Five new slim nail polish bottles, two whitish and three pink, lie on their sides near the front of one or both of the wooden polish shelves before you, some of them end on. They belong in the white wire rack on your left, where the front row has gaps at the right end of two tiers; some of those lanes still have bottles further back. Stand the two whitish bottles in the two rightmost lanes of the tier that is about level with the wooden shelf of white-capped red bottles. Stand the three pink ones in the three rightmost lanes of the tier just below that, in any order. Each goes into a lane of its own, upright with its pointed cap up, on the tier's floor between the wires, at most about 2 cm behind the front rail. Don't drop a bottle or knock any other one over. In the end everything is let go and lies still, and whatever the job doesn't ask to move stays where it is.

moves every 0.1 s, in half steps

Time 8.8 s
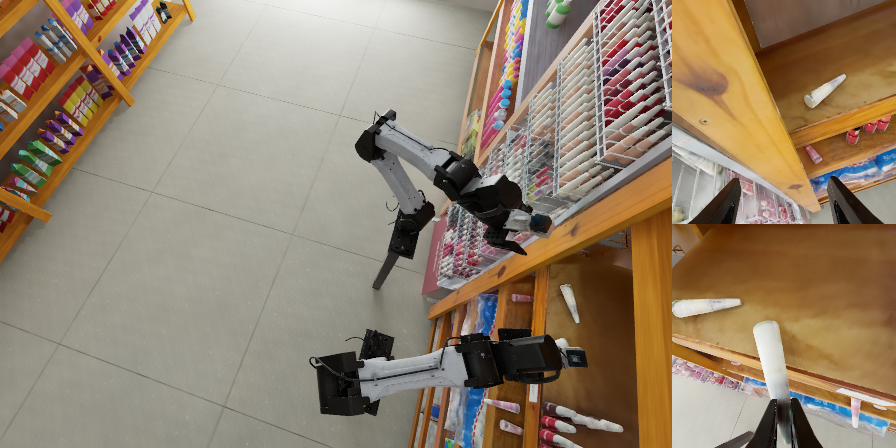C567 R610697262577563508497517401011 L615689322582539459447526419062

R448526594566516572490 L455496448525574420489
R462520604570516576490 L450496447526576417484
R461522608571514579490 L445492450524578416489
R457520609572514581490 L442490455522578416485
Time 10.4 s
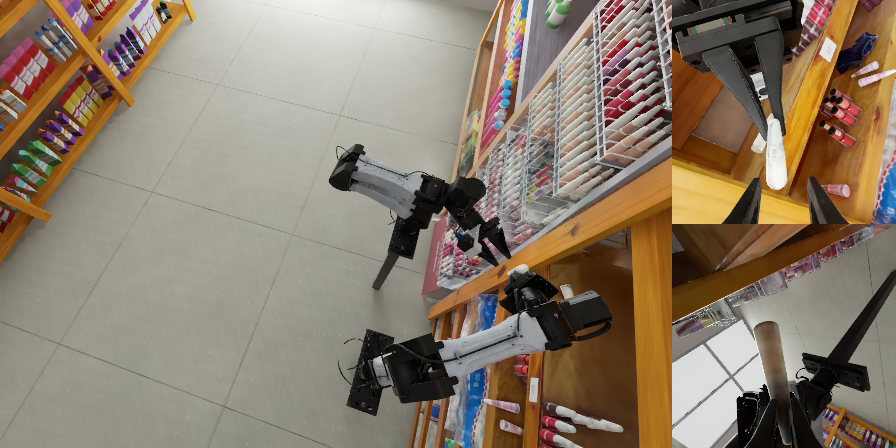C567 R606696305518569570441565452011 L604699314555506417450582473035

R487506507502496508490 L498496498
R487506505502496508490
R488508502499498506490
R490506500
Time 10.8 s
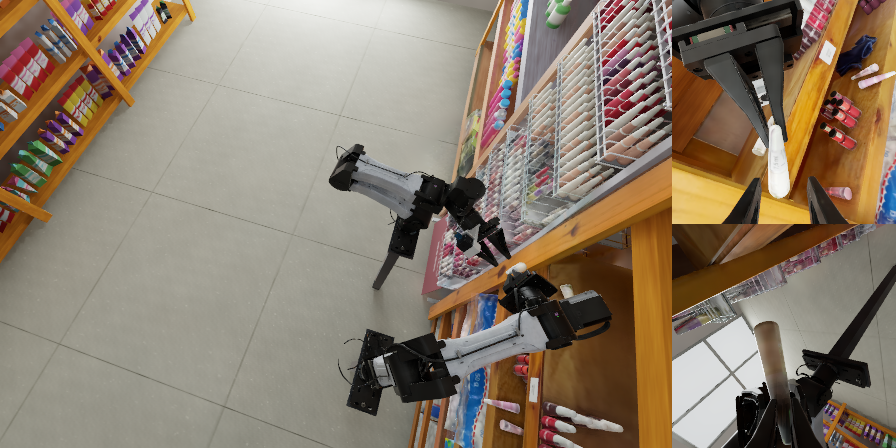C567 R605697306516569571440564452011 L603699314554505416450583473035

R492504500
R494504499
R498502498
hold
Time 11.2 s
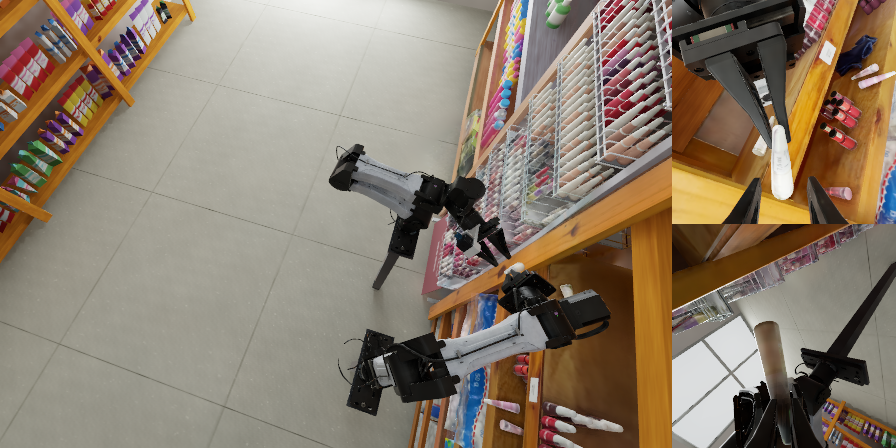C567 R604697306515569571440563451011 L603699314554505416451583473035

hold
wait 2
L509482494494500493500
L518464488489502486500
L536478478490500492495
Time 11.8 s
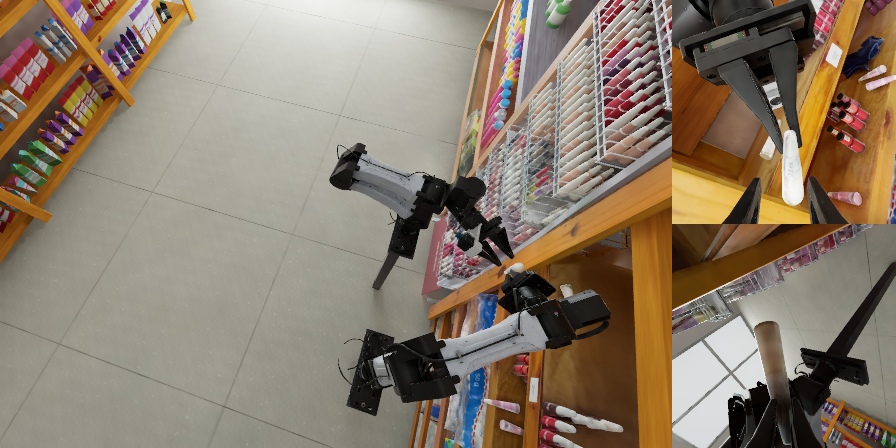C567 R604697306515569571440563451011 L605696313555501416454584471035

L547500470494498501495
L534516469498500509500
L517516472500502508500
L505502485
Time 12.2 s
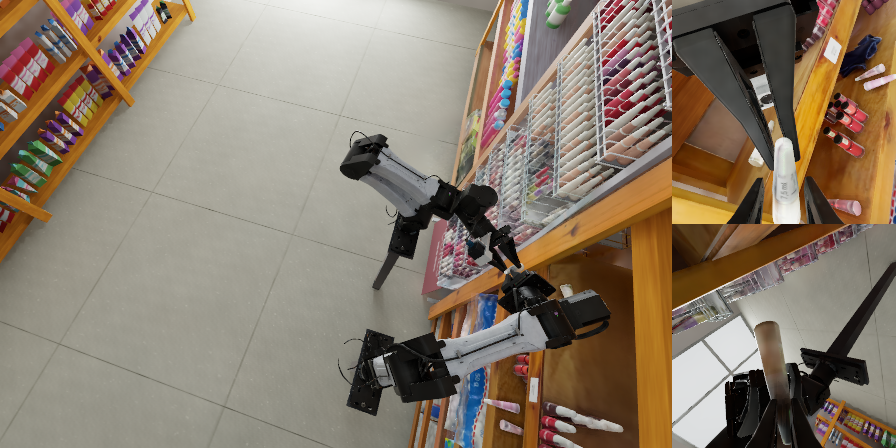C567 R604697306515569571440563451011 L609700308552505415450582474031

L505498493
L505498497
L504502497
L504504497
